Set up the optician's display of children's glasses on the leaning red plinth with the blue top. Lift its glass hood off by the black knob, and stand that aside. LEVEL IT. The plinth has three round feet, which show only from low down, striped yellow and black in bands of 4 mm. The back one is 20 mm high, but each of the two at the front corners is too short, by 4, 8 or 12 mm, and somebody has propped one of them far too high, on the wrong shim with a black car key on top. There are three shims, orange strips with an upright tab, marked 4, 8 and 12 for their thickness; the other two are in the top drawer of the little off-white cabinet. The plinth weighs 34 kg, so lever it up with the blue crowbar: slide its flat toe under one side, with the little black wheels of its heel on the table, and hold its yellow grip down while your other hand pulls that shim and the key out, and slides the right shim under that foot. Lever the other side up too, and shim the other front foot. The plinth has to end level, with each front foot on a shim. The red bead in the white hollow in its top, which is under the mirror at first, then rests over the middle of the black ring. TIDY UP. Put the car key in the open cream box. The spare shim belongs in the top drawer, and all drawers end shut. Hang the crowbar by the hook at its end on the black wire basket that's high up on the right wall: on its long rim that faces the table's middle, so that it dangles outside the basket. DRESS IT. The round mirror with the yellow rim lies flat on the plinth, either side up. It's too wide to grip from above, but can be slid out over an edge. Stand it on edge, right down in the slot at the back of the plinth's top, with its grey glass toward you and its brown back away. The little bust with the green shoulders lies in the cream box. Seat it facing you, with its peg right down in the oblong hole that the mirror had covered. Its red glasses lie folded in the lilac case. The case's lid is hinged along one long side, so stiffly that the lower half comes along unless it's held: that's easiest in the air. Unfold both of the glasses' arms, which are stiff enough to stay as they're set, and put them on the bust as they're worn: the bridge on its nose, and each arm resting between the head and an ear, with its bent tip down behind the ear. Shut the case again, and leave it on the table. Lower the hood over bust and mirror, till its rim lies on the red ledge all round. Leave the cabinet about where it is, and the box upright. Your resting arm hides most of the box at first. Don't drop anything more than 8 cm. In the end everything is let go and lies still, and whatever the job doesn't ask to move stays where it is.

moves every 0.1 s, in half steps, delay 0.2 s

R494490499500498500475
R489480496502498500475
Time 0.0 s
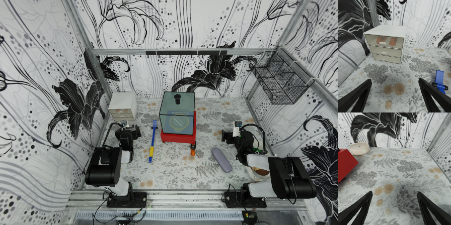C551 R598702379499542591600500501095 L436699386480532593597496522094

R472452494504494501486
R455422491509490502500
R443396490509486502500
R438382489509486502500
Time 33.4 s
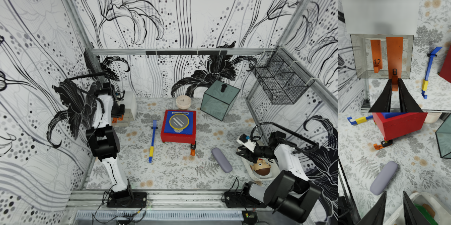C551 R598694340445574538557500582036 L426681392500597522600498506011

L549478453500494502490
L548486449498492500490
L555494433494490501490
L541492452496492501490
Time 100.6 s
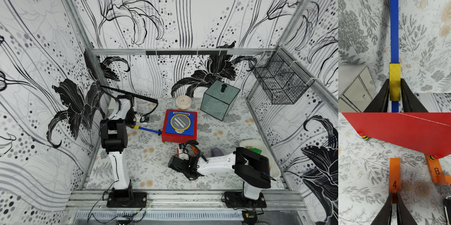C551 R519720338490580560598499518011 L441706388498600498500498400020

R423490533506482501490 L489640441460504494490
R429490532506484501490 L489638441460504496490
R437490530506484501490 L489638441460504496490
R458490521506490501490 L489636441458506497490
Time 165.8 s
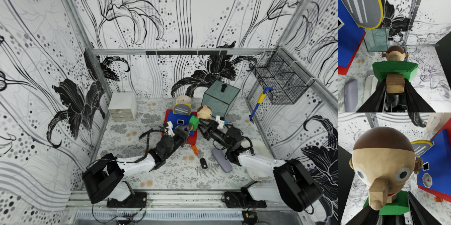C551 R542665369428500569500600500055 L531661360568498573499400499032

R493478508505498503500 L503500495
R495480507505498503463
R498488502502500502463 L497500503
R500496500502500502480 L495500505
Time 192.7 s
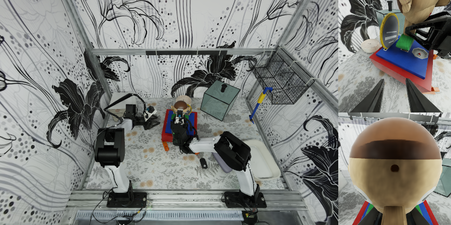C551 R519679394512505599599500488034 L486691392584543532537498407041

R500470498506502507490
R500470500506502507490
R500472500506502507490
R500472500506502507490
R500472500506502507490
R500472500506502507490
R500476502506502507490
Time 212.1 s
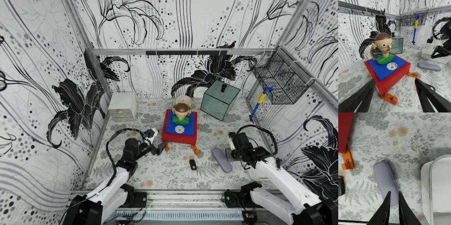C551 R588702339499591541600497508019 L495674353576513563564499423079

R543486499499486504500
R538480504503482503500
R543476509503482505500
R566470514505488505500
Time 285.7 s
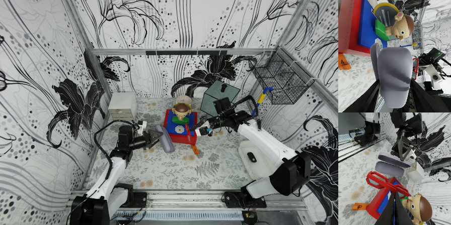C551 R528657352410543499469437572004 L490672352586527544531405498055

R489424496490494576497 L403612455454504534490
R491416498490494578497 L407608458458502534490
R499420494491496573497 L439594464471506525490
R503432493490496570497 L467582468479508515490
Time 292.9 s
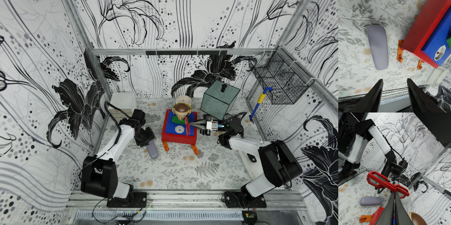C551 R525645353402482495507442581004 L479691354542589517580454539047

L575378470533522413500
L573374470535520413500
L571368468534520411500
L569362469536520410500
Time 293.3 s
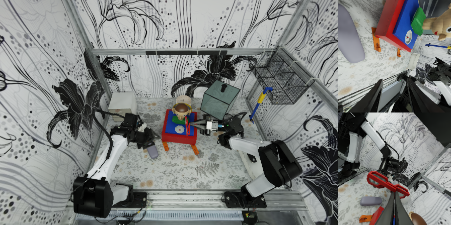C551 R525645353402482495507442581004 L487680349569568522562427529047

L565356468536520410500
L564350466538520412500
L564342464540520412500
L572354474540518428500
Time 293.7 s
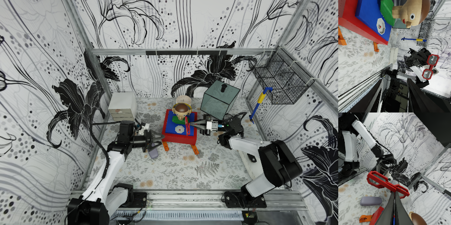C551 R525645353402482495507442581004 L495667344590534527529406520047

L581366477536514441500
L582384482533512454500
L568404494529504465500
L530426508526496476500
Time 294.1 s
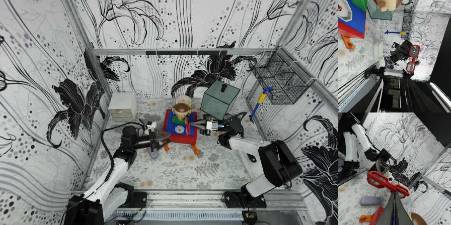C551 R525645353402482495507442581004 L507655341598503520501401512047

L510440508523494483500
L500446502522496487500
L501452496521500491500
L503458493519500492500
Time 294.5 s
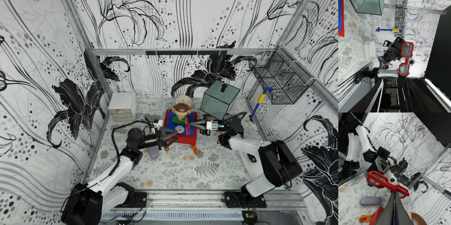C551 R525645353402482495507442581004 L513651341598495521493401508047

L503458493519502492500
L501462494517502492500
L499468496513502495500
L499482496508500498500
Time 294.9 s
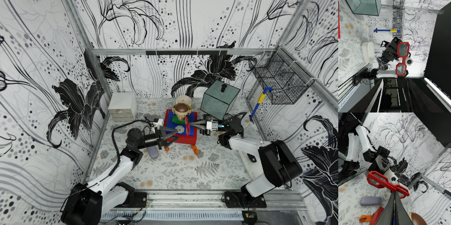C551 R525645353402482495507442581004 L514648341597492521491401504047

L499494496
hold
L500506500
L500508502
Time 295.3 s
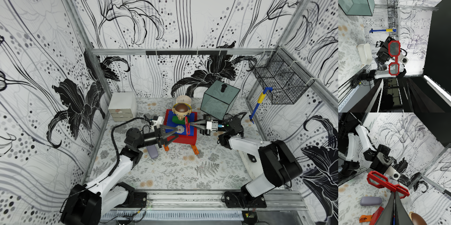C551 R525645353402482495507442581004 L513644341597489520488401500047

L500508502
L500508502
L500506500
L500506500
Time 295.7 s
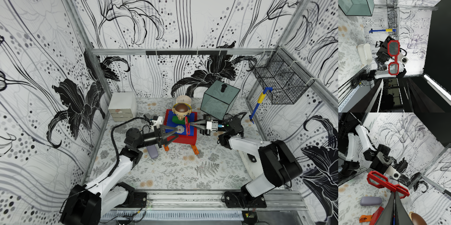C551 R525645353402482495507442581004 L513644341597488520488401499047

L500504500
hold
hold
hold
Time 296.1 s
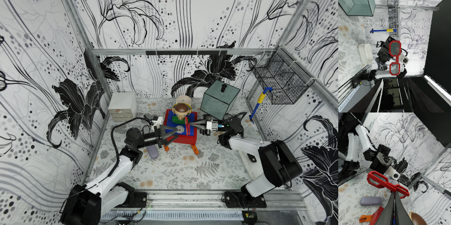C551 R525645353402482495507442581004 L513644341597489521489401500047

L515500501500504502500
L527498502501506504500
L538496504503506505500
L539494508503504505500
L531496510503502505500
L525498513
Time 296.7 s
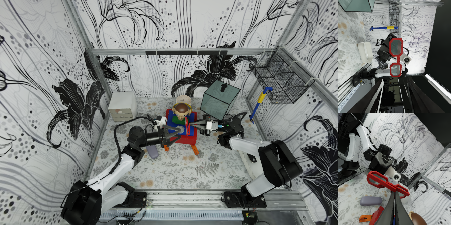C551 R525645353402482495507442581004 L518644340598491516491400499047

L521500512
L521500512
L514498509
L515496511
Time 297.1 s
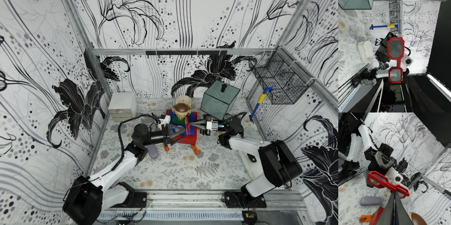C551 R525645353402482495507442581004 L521644341599493515493400499047

L515494511
L519494510
L512496510
L508496509
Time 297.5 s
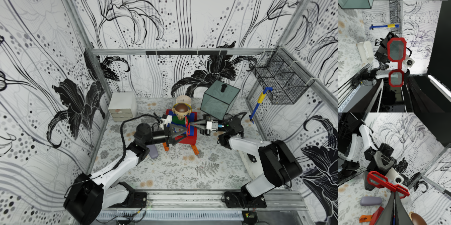C551 R525645353402482495507442581004 L524644341599493515494400499047

L504496507
L504496507
L504496507
L503496505
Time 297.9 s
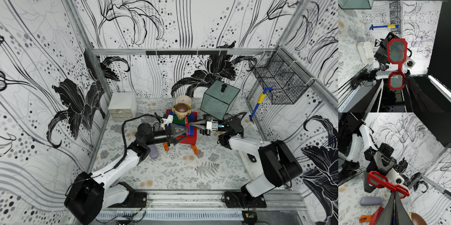C551 R525645353402482495507442581004 L525644341599493516494400499047

L503496503502500500469
L500496502502500500469
L500498502502500500483
L500500502500500502487
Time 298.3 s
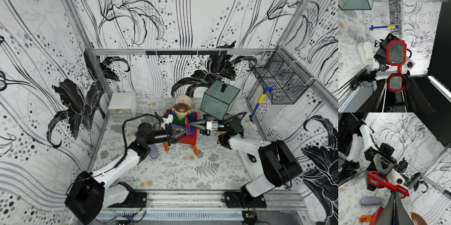C551 R525645353402482495507442581004 L525644342599493516493400498031

L500500502500500502487
L500500502500500502487
hold
hold
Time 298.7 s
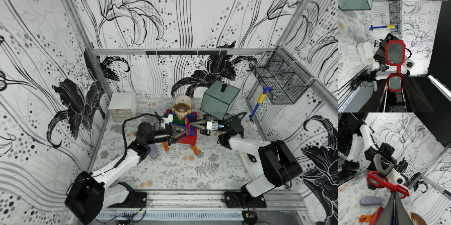C551 R525645353402482495507442581004 L525644342599493516494400498029

hold
hold
R502500500498506500497 L498502500500494500490
R506500501500512500497 L498502500500488498490
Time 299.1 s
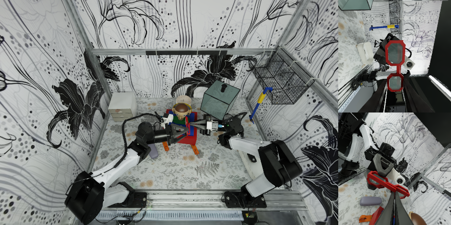C551 R525645353402482495507442581004 L525644342599494516494400498029

R510500500500522500497 L496500499500478498490
R514498499500528500497 L495500497500468498490
R518500498500540500497 L491502498500456498490
R519502502500550500497 L486504503500446498490
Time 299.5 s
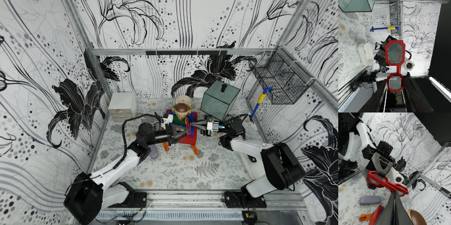C551 R526645353402482499510442581004 L525644342598494518494400498029

R521504504500560500497 L483506506498438498490
R524504507498566500497 L482508510498432498490
R522508508498566498497 L481512514496430499490
R522512506498564498497 L481516516496432499490
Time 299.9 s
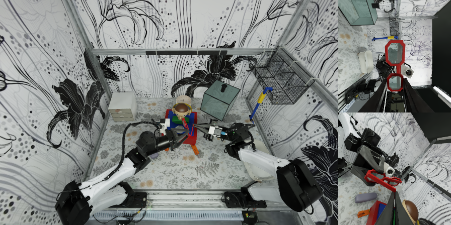C551 R531643350405480522530442576004 L525642340591493541495400495029

R515516505495556497497 L483520514494440499490
R513516501497548495497 L484520510494450499490
R509516502497536495497 L487518507494462499490
R510514500499528494497 L491516504496470501490
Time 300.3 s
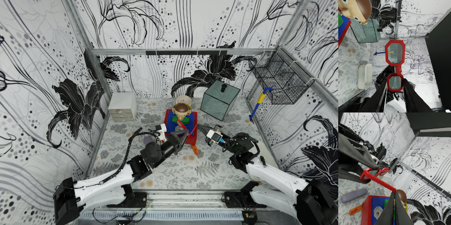C551 R534643349417479551553443563004 L523641340573492567495400493029

R507512503499518494497 L493512504498480500490
R504508501501510494497 L497512503498490502490
R502506498503504495497 L498512500
R502504498 L500510498
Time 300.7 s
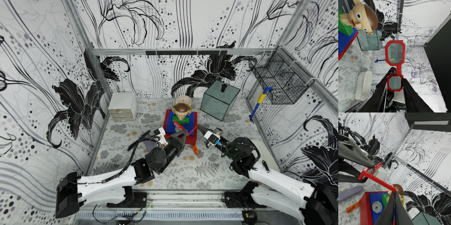C551 R535644349424481562561444557004 L522642341562493578496400494029

R499504496503500495497 L501510496
R499504496503500495497 L501510496
R499502496503500495497 L502510498
R499502496 L500508498
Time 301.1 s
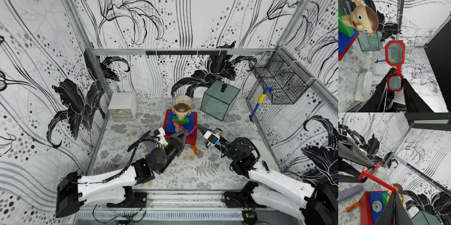C551 R535644349425481563561444556004 L522643341562493579496400494029

R500504498 L500508498
L500508498
L498508500
L498508500
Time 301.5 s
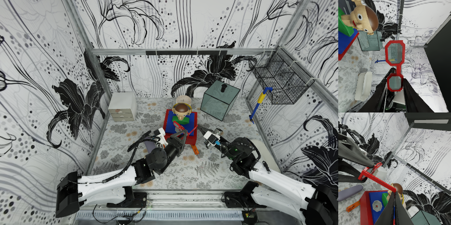C551 R536644349425482563561444556004 L522643341562493578496400494029

L498508498
L498508498
L500506500
L500506500
L500506500
L500506500
L500504502
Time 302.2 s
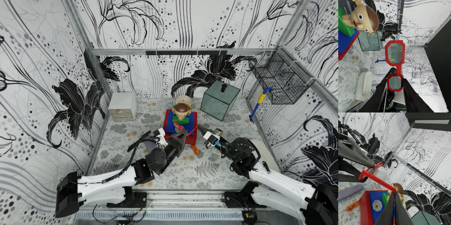C551 R535645349425482563560443556004 L522643341562493578496400494029

L500504500
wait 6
R500498500502500500519
R500498500502500500519
R500494500499498504514
R502488500494498511500 L500484500500500492490
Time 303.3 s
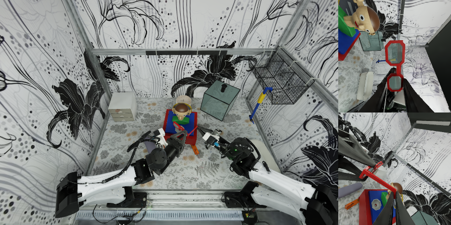C551 R535646349424483563558439554014 L522645341562495578499400495029

R502484500493498514500 L500482500502500489490
R504484499493498514500 L500480500502500489490
R516486488495500513500 L500482500502500489490
R528492478496500511500 L500484500502500489490
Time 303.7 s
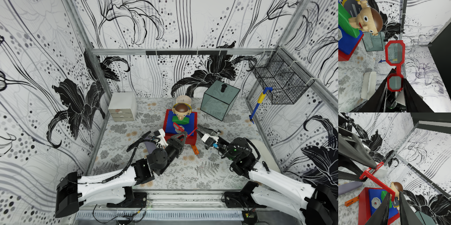C551 R535647348423484562557438554021 L522646341562497578501400495029

R551502460496500509500 L502486500500500492490
R565514451493500504500 L502492500
R550522465471492506500 L500496502505502503490
R523528483448484507500 L499496504512504508490
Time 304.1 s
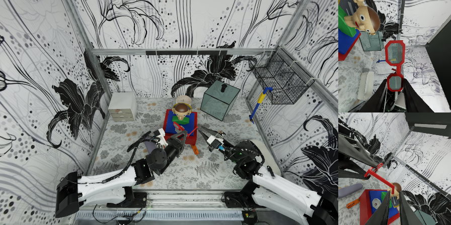C551 R540644344425479562561441553021 L522644341562494578498400494029

R497536503428478509500 L500496508532508524490
R486536511419476511500 L501498512549512539490
R485520507420476517500 L503498516567518555490
R485516505418476520500 L507492513581524564490
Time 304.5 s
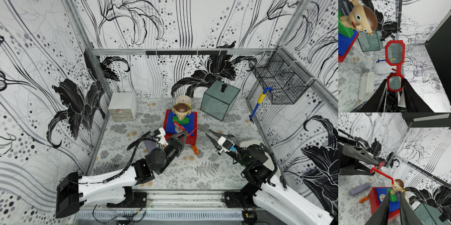C551 R546644341422485561561455566021 L522644341564492577502401488029

R484514503418474520500 L512490510589528571490
R486510501418474520500 L517492503594532576490
R485508499420474519500 L520494498596534578490
R485506495421474521500 L520494496598534577490
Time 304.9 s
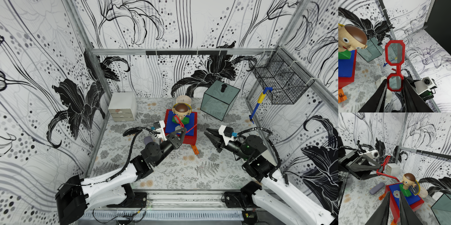C551 R544646343418498557557483581021 L521644346570488570524411461029

R486504493421474521500 L520490496600534577490
R486502493421474521500 L518480498604536574490
R488498492421474523500 L516480499606534567490
R488498490421474523500 L515490501610534562490
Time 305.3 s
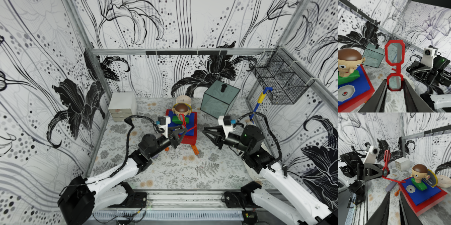C551 R543647345412511545547524585021 L522646349584492553545455423029

R487494488423474523500 L514498499611532552490
R487490488425474522500 L513496501616532543490
R488488492425474522500 L508484500621534531490
R490488492425474522500 L506474501626534524490
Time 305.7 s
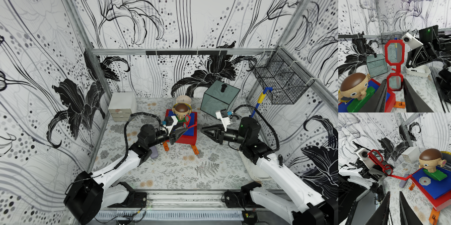C551 R541649346406516531534559573021 L524647351592497538538509408029

R490486492425474522500 L504466501629536519490
R490482492427474522500 L504468499629536519490
R491476494429476523500 L502470500629536519490
R491472498431476523500 L502478500625536520490
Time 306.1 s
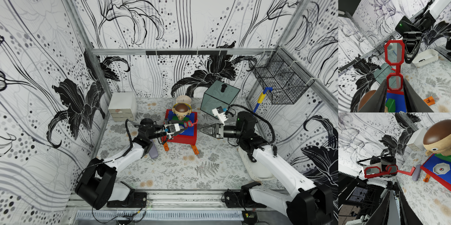C551 R539650347402515515520586547021 L525648354598495521519560422029

R487472499436476524500 L500488500615532520490
R482474500437478522500 L498500502602530519490
R472480496456484515500 L498510502575522517490
R465482491473490510500 L497516503552516513490
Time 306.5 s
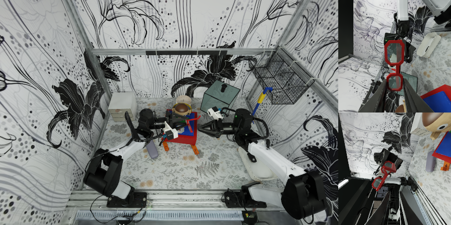C551 R538649348400508503508598518021 L525644355600496503505593463029

R471484488489494506500 L497518503527510511490
R482490494497498503500 L495516503512506508490
R495498503 L495512505503502505490
R497502505 L495510507
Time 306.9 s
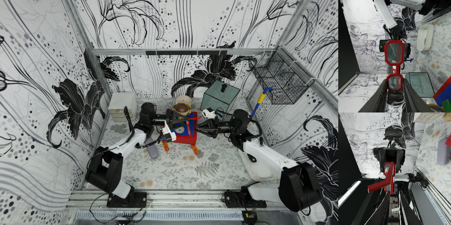C551 R534647347400501495501600501021 L526644355600503494497600498029

R497502505 L496508509
R497502505 L494506509495500503490
R497502505 L495504507495500503490
R497502503 L497502505
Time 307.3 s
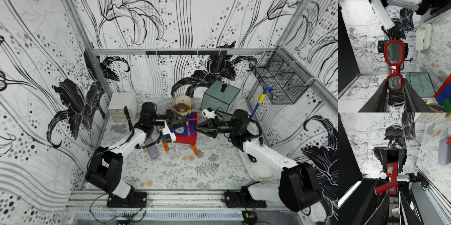C551 R533646347400501495501600500021 L526645355600504493496600501029

hold
hold
hold
hold
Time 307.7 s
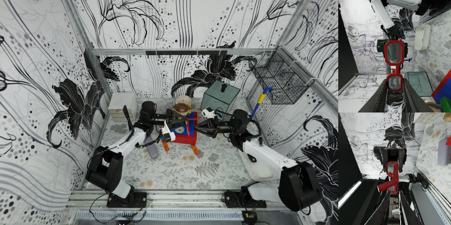C551 R533647347400501496501600500021 L525646356600505493495600499029

hold
R487500499
R477502499498502500500
R467502499
R465502501
